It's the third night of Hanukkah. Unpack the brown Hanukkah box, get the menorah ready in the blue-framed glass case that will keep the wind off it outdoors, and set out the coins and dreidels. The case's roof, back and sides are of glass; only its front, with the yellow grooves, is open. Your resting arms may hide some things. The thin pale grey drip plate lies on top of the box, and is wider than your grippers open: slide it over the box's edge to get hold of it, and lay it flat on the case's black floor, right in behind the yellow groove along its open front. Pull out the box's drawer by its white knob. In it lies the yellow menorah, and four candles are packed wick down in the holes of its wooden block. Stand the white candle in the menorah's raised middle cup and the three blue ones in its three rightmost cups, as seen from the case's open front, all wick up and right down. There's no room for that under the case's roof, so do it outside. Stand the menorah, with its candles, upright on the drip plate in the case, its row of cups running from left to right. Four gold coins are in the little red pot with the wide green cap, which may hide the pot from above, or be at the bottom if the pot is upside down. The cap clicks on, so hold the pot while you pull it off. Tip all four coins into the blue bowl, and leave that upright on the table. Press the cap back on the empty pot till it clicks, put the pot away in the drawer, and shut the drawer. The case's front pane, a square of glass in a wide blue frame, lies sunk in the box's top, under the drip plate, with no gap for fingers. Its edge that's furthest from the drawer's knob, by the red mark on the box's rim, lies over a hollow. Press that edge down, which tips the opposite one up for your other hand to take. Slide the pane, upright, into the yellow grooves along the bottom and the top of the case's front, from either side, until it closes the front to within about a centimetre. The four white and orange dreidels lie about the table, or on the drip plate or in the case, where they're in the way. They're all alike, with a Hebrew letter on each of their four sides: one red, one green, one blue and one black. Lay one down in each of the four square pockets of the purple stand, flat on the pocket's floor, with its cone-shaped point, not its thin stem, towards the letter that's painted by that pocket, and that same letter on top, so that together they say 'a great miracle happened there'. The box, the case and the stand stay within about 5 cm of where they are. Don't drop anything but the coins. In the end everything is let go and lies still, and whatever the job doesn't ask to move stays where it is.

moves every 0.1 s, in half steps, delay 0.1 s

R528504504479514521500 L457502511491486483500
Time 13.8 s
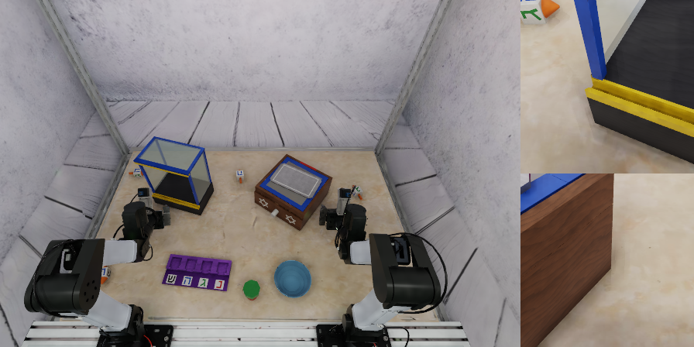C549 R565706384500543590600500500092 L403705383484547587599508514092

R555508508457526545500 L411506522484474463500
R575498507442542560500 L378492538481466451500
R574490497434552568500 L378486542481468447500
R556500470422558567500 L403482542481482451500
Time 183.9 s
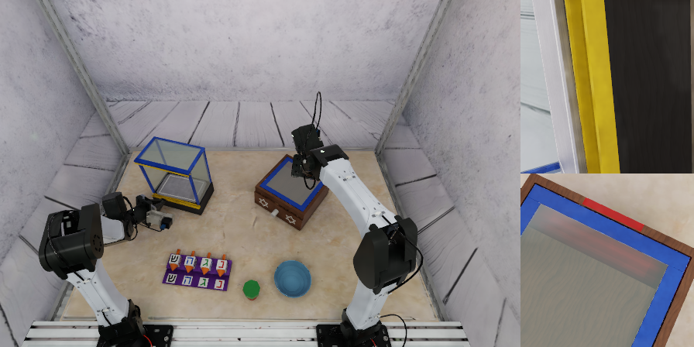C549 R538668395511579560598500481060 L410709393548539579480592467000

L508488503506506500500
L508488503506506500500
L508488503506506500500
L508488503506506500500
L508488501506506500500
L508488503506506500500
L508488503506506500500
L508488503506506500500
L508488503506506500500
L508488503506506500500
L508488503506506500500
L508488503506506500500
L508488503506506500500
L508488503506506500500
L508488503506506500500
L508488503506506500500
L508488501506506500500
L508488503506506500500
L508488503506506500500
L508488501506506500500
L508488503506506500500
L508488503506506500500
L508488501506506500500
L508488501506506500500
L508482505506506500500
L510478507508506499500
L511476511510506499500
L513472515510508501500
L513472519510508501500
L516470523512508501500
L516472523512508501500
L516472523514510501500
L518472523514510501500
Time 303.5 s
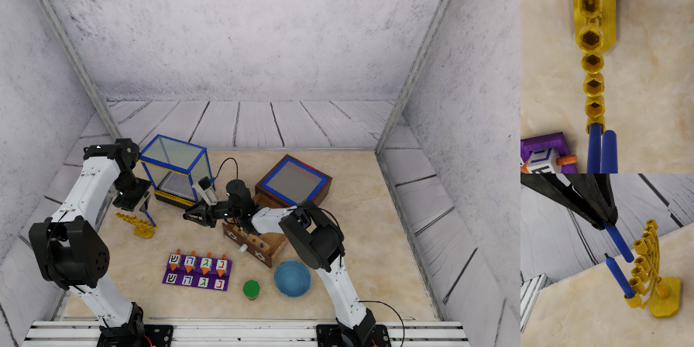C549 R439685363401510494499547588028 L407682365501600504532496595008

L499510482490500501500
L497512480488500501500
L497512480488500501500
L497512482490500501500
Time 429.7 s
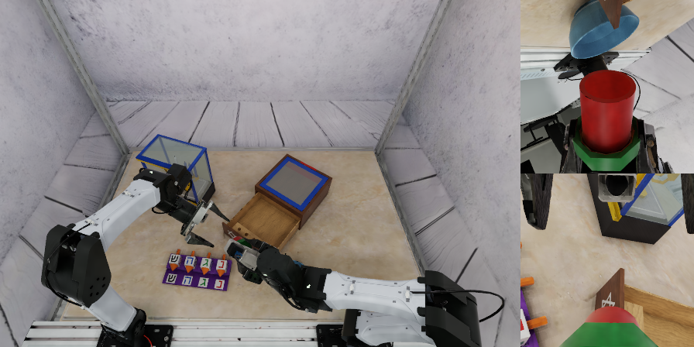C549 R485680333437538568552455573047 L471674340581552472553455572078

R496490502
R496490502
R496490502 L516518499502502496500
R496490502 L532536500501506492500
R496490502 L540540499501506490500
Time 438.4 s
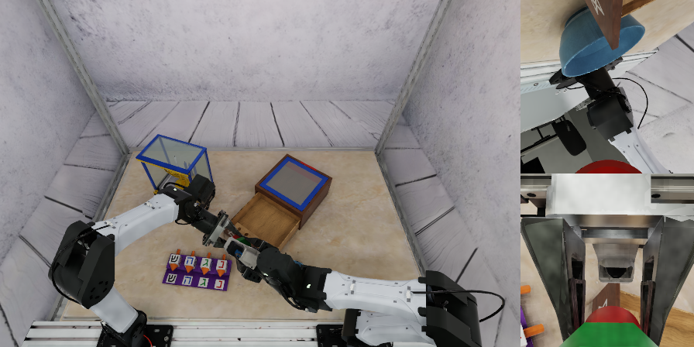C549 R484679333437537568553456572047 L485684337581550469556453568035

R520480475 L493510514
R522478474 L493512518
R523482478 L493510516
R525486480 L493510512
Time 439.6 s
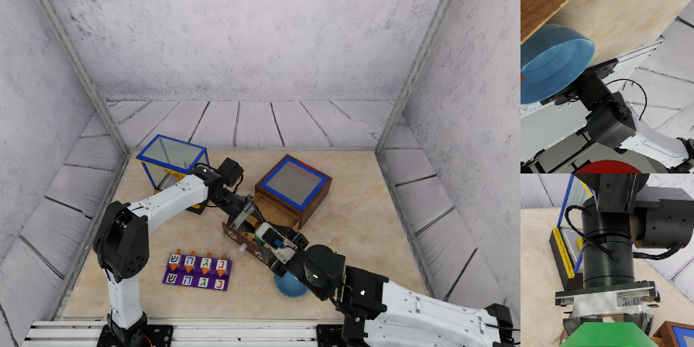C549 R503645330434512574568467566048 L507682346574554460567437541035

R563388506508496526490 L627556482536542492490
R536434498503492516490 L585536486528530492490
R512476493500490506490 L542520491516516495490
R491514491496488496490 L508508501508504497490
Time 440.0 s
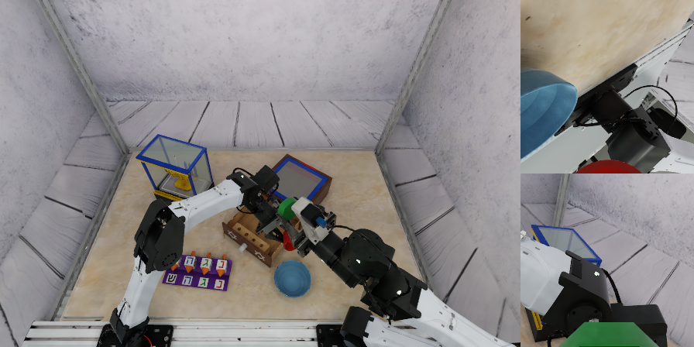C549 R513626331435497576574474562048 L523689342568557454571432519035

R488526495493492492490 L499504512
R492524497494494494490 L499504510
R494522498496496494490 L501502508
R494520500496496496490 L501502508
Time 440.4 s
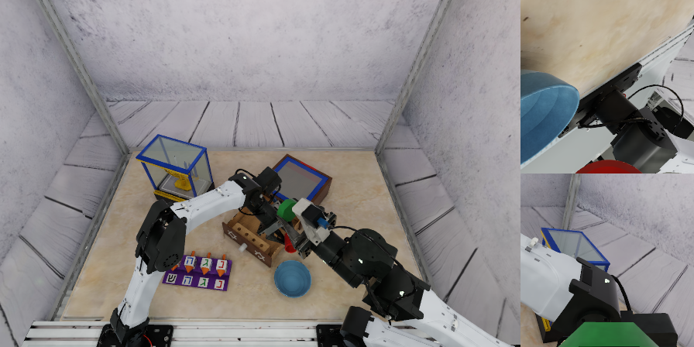C549 R512627330433499574572474565048 L523689342567558454571432518035

R494518500496498496490 L501502508
R496518500 L501502508
R496518500 L501502508
R496518500 L501502508
R496518500 L500502506
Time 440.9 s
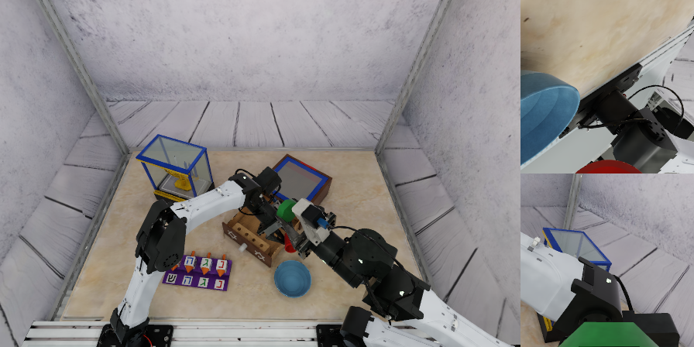C549 R512627330433499574572474565048 L523689342568558454571432518035

R496518500 L502502504
R496518500496498496490
R496518500
R496516502
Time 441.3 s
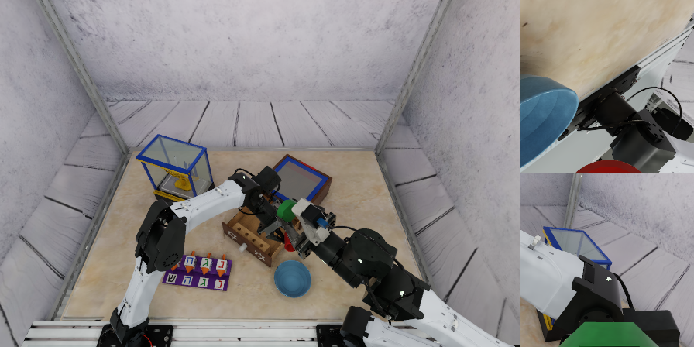C549 R512628330433499574572474565048 L523689343568558455570431518035

R496516502
R496516502
R496516502
R496516502 L498504498
R496516500 L498504498
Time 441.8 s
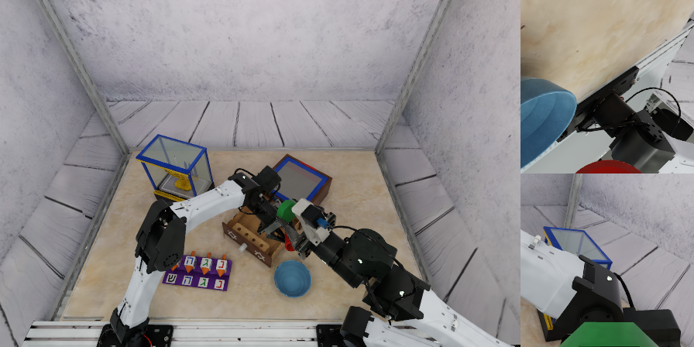C549 R512628330432499574571474565048 L523689343568558455570431517035

R496516500 L498504498
R496514500
R498510502
R498510502
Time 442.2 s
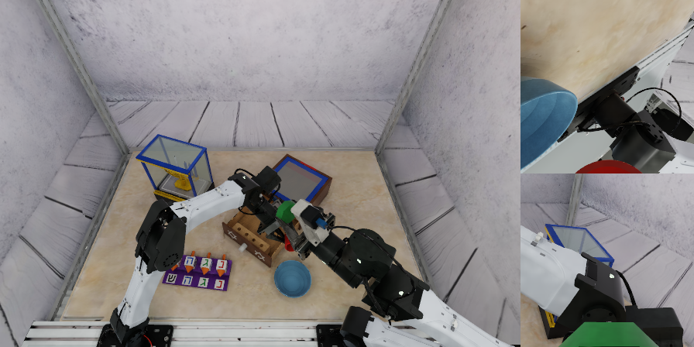C549 R511629330432500573571474566048 L523689343568558455570431518035

R498510502
R498508502 L504512494520500501490
R498510502 L507524488542500499490
R498510502 L509524487560500498490
R498508500 L521496489576502491490
R498508500 L532472500583502485490
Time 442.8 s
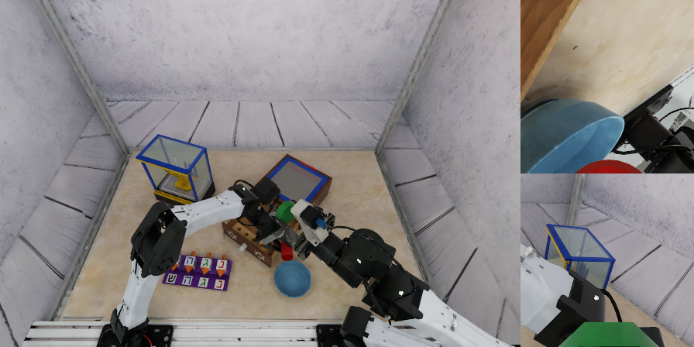C549 R511629330432500573571474566048 L521700339564568465574434506035

R498508502 L531470510585498482490
R500508502 L527472514583496485490
R500508502 L523474515581496487490
R498508502 L523466515581496487490
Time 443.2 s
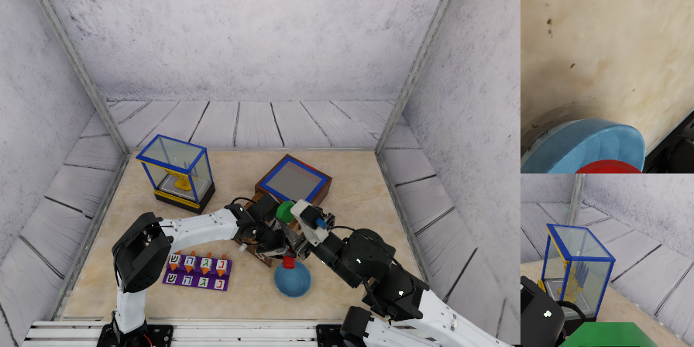C549 R511629330432500573571474566048 L522702335564576488573435480035

R500508502 L523458517583496485490
R500508502 L523452515583494483490
R500508504 L523448517585494482490
R500508502 L523442515585494480490
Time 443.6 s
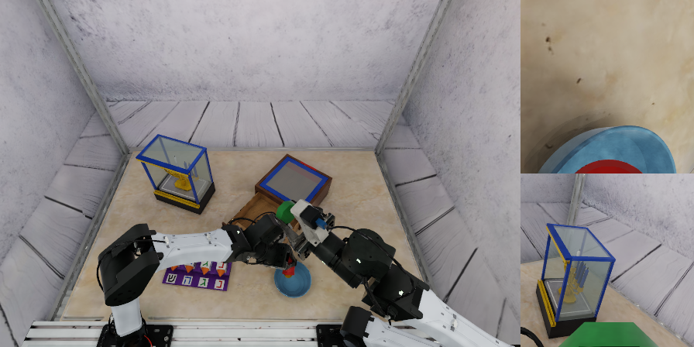C549 R511629330432500573571474566048 L522704331565575512572445457035

R500508502 L523438517585494480490
R498508502 L519434517585492480490
R500508502 L519430515587492480490
R498508502 L517428513587492478490
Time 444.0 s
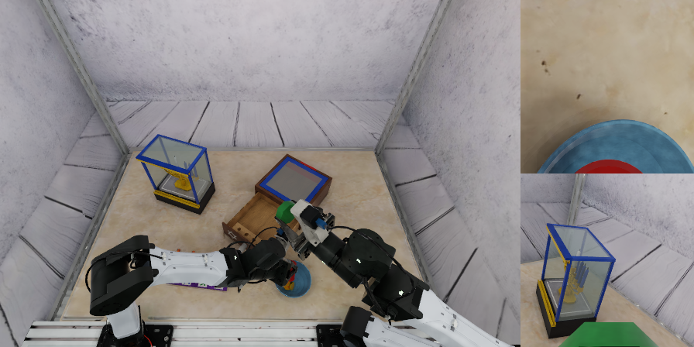C549 R511629330432500573571474566048 L523705328566566535570463438035

R498508502 L517424511585492478490
R500508502 L517422517565490478490
R500508502 L518424523543490477490
R500508502 L514436525525490480490
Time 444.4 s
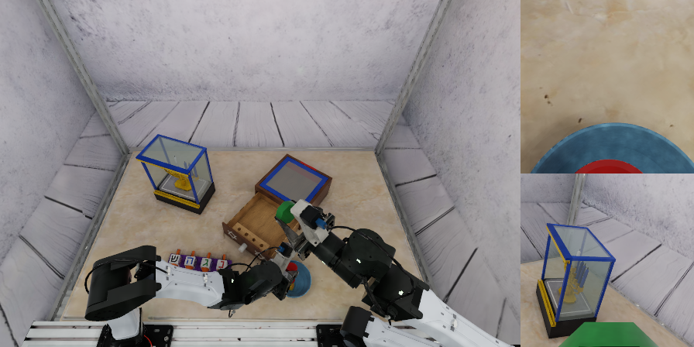C549 R511629330432500573571474566048 L524701327569550552568481429035

R498508502 L509454519515490485490
R498508502 L505464514511492487490
R500506502 L505468512509494489490
R500506500 L507470508507494490490
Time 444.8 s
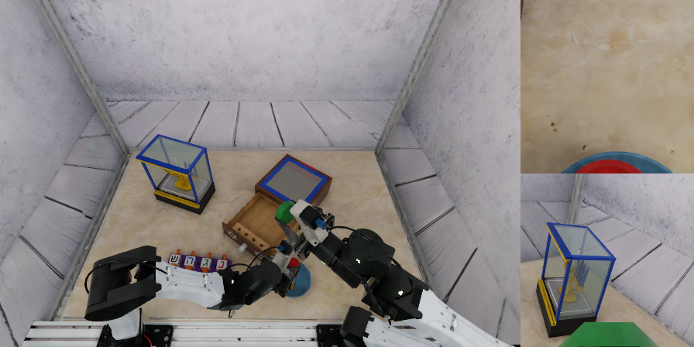C549 R511629330432501573571474566048 L524699329569546555568483429035

R498504500 L505472508505494490490
R500504500 L505474508505496490490
R500504502 L506474506505496490490
R500504502 L506474506505496490490
R500504502 L506474506505496490490
R500504502 L506474506505496490490
R500504502 L506474506505496490490
R500504502 L504474506505496492490
R500504502 L504474506505496492490
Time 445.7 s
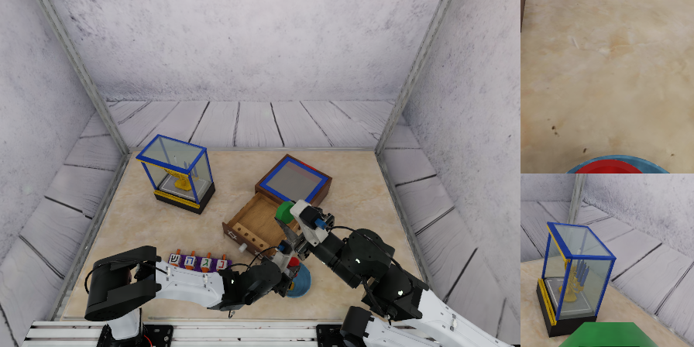C549 R511629330432501573571474566048 L524698329569545556568483429035

L504478506505496492490
L504478504503496492490
L504478504503496492490
L504480504504496494490
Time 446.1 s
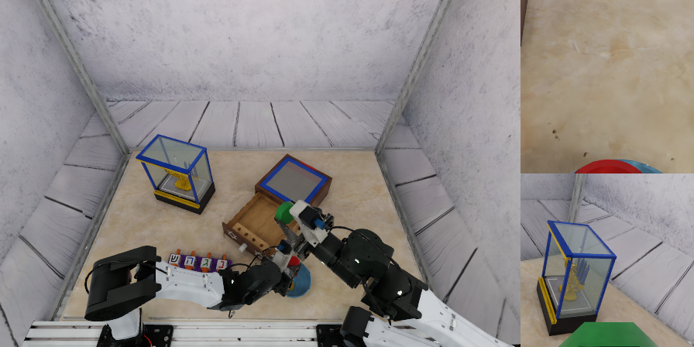C549 R511630330432501573570474566048 L524698329569545556569483429035

L504480504504496494490
L504480504504498494490
L504480502504498494490
L504480502504498494490
L504480502503498492490
L504450502503498492490
L504420502504498494490
L496392504499498490490
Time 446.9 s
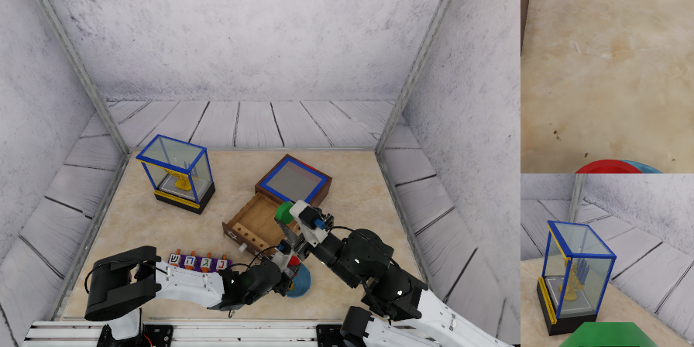C549 R511630330432501573570474566048 L524697329569546557569484430035

L491368511497496482490
L454374525482496467490
L416398536465496454490
L389420545452494447490
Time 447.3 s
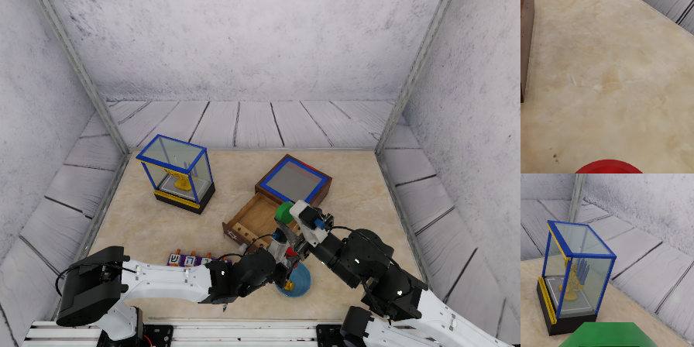C549 R511630330432501573570474566048 L518679333573539556567472432035

L384432538448498441490
L396430527446504437490
L399426523444508436490
L401422520444510434490
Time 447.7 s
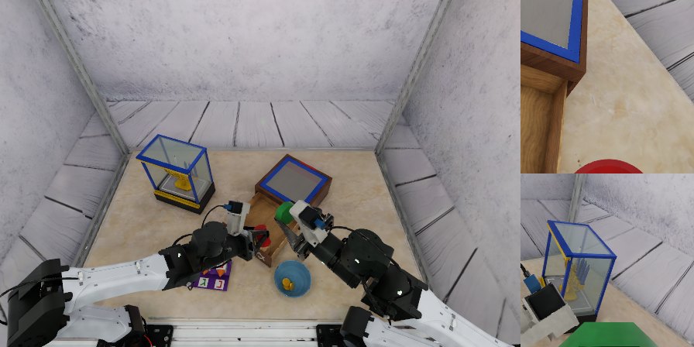C549 R511630330432501573570474566048 L496670344578530555560439448035

L403422516446512433490
R465530516527494484490 L405428512444514434490
R430562531552488469490 L404430510444516434490
R399586543575484455490 L406426508444516434490
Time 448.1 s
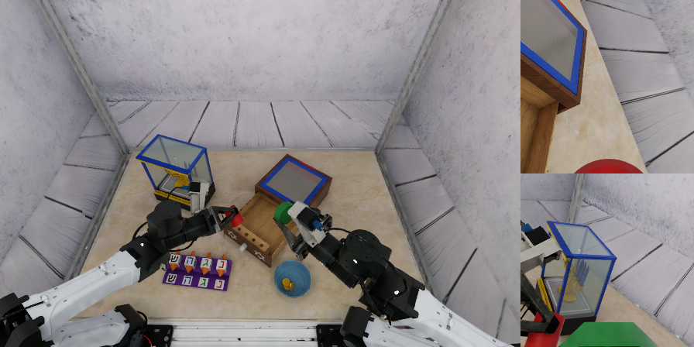C549 R507636332431501572568466565048 L476660353583518553538412470035

R386572541591480454490 L406420508447518431490
R388536535604474461490 L438428500458518441490
R394508531612470469490 L468440494467520448490
R408468538593476486490 L521466485480520465490
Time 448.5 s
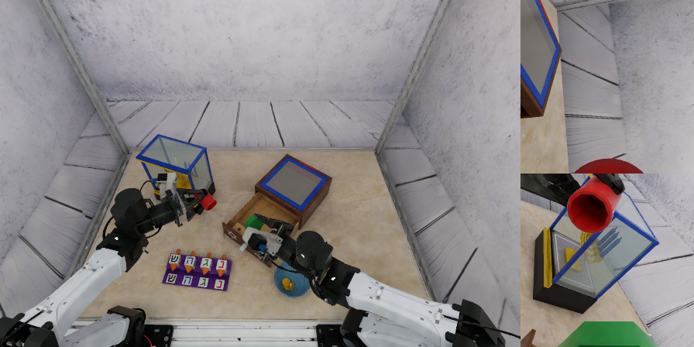C549 R488664342423507563540428556048 L460652359585505552510401493035

R421432543574482501490 L549490485488516477490
R452410525553490513490 L541492489497510486490
R473400512539494519490 L524486494501504492490
R494420496527496516490 L502476504506498494490
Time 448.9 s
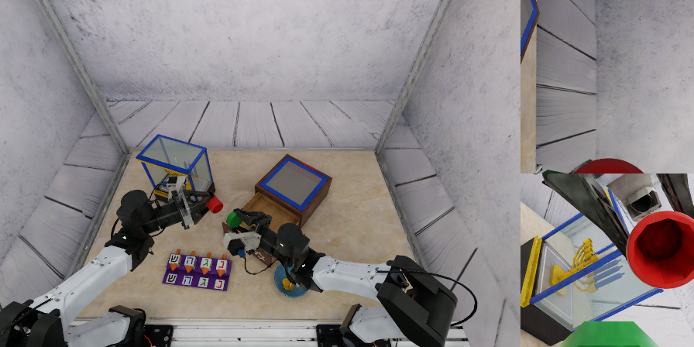C549 R479662348419496558533415540048 L467654356590502543503400500035

R496446496519496511490 L498476504506496494490
R496458498514498507490 L500478502506498494490
R498462498512498505490 L500478502506498496490
R498466500510498505490 L498480502506498496490
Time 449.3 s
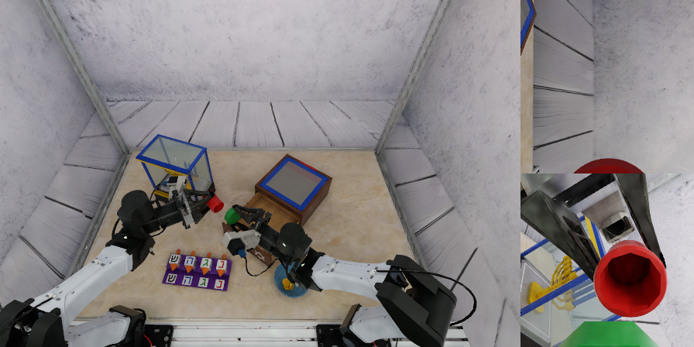C549 R479660348418492557535414538048 L467653356590501544502400499035

R498468500510498505490 L498482502504498496490
R498466500510500505490 L498482502504498496490
R498468502510500505490 L500482500504498496490
R498468502508500505490 L500482500504498496490
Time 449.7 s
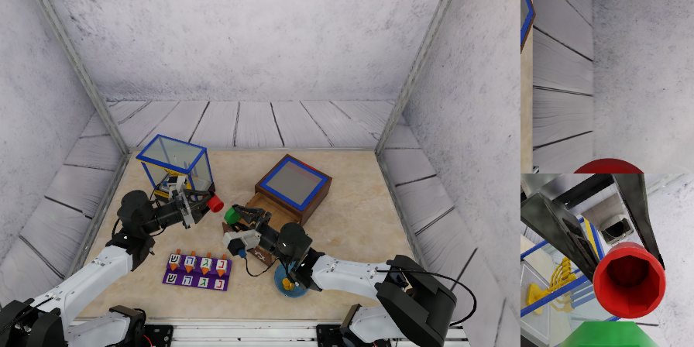C549 R478660348418491557535414537048 L467653356590501544502400499035

R498468502508500505490 L498482500506498496490
R498470502508500505490 L498482502506498496490
R498470500508500505490 L498482500504498496490
R498470502508500505490 L500484500
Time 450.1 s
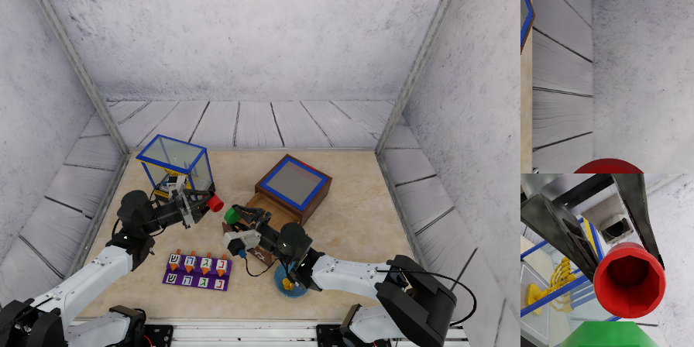C549 R478659348418491557535414537048 L467653357590501545502400499035

R498470502508500503490 L498484500
R498470500508500503490 L498484500
R498470502508500503490 L498484500
R498470502508500503490 L500484500
R498470502508500503490 L500484500
R498470502508500503490 L498484500
R498470502508500503490 L498484500
R498474500506500504490 L498484500506500498490
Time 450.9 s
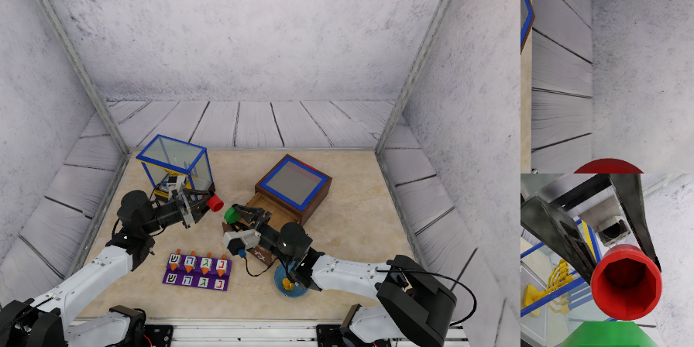C549 R478658348418489556536414536048 L467653357589501545501400500035

R500484500 L500484498506500498490
R502492498 L500484498506500498490
R502492498 L502484498506500498490
R502492498 L500484498506500498490
R502492498 L500484498506500498490
R502492498 L498484500506500498490
R502492498 L500484498506500498490
R502492498 L500484498506500498490
R500494498 L502484498506500498490
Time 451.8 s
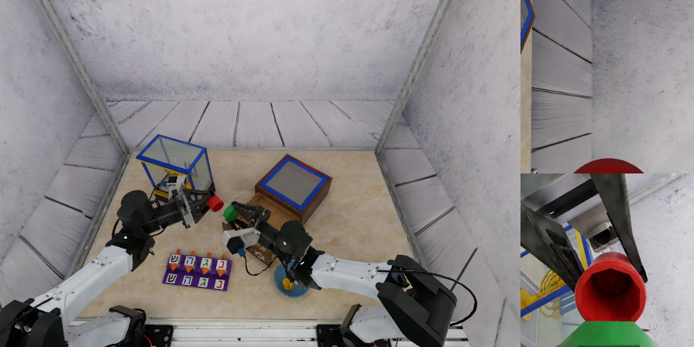C549 R478656348418488556536414535048 L467653357589501545501400500035

L500484498506500498490
L500484498506500498490
L498484500506500498490
L500484498506500498490
L500484498506500498490
L506488500506500498490
L508490501506498496490
L512494503504498496490
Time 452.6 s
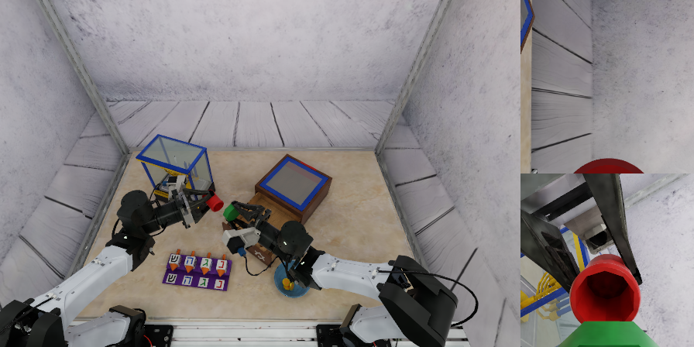C549 R478656348418488556537414534048 L467653357589501545501400499035

L516500503
L516502505502496498490
L514502505
L514502505504496496490
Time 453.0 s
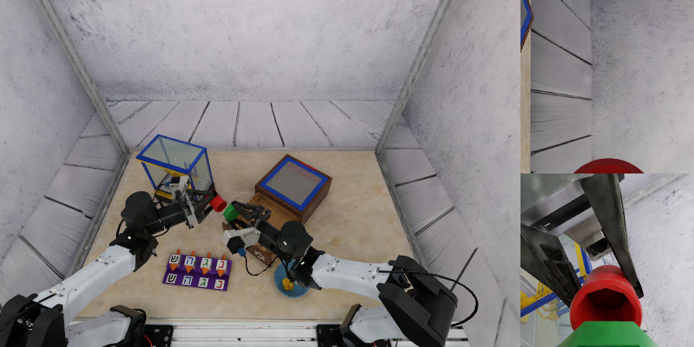C549 R478656348418488556537414534048 L469654357589501546501400499035

L514502505504496496490
L514502505502496496490
L514498505504496496490
L510494505504496496490
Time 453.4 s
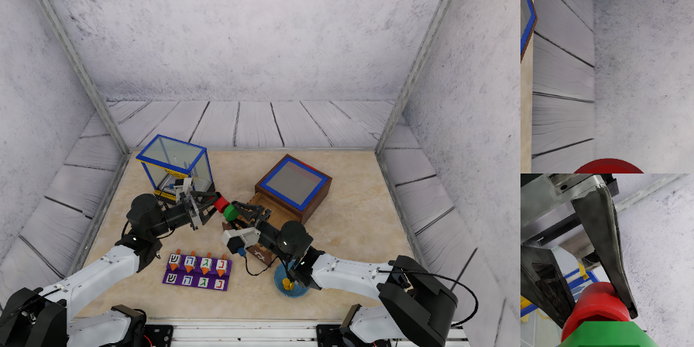C549 R478656348418488556537414534048 L472656358588500547501400499035

L506494504
L502492502
L502490500
L502492500
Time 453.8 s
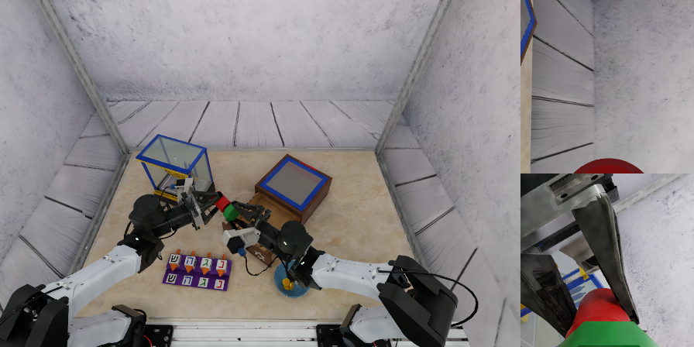C549 R478656348418488556537414534048 L472656358588500548501400499035

L502492500
L502492500
L504492500
L504492500
L502494498
L502494498
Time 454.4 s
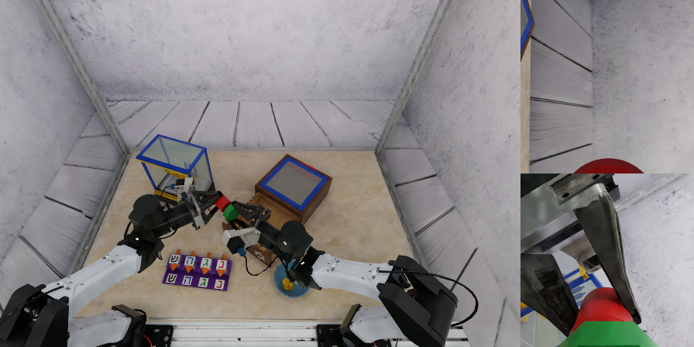C549 R478656348418488556537414534048 L472656358588499548500400499035

L502494498
L502494498
L502494498
L502494498
L502494498
L502496500
hold
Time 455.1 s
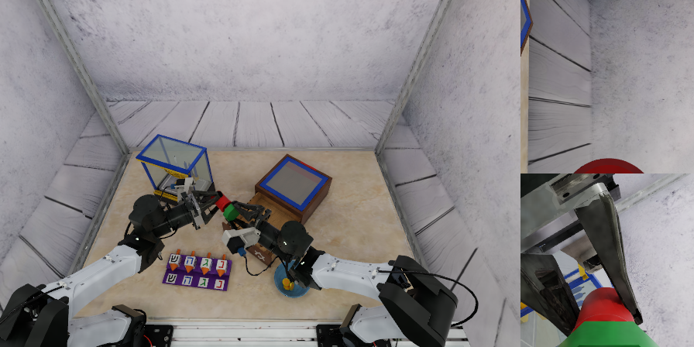C549 R478656348418487556537414534048 L472656358588499548499400498035

hold
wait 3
L504500496
L510502493500504500490
L511500489
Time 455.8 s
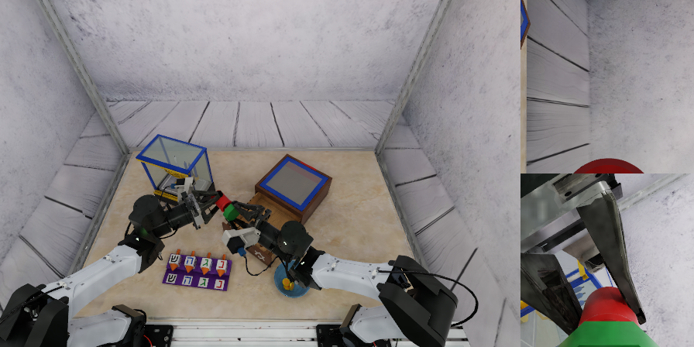C549 R478656348418487556537414534048 L473655358588498548499400498035

L511502489500504500490
L511502489500506500490
L511502489
L511500489500506500490
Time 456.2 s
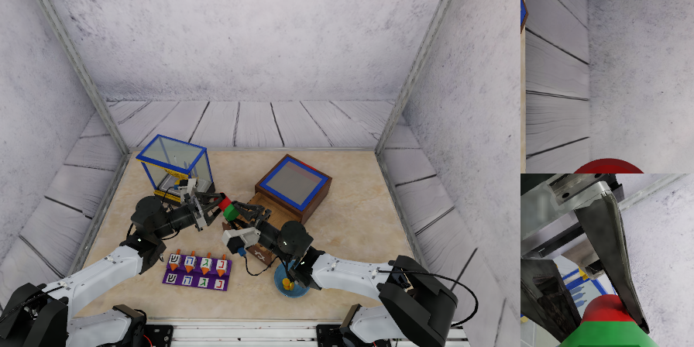C549 R478656348418487556537414534048 L475655356589498546499400498035

L513500489
L508502493
L504502496
R500502504 L507502490500506500490
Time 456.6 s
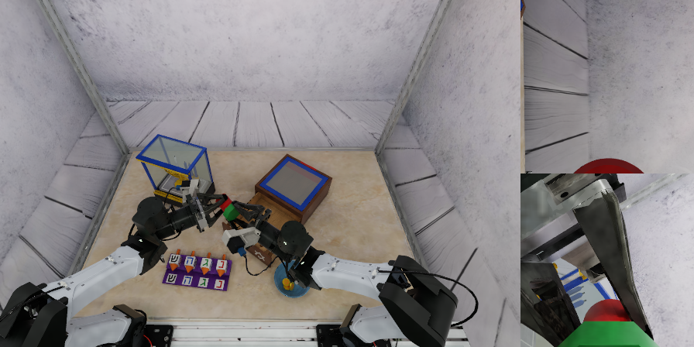C549 R478656348418487556537414534048 L476655355590498544499400498035

R502504506500502498490 L513502483500510502490
R500506506 L517500477500516502490
R501508508498502498490 L520500471500518502490
R501510510498504498490 L524500464500522502490
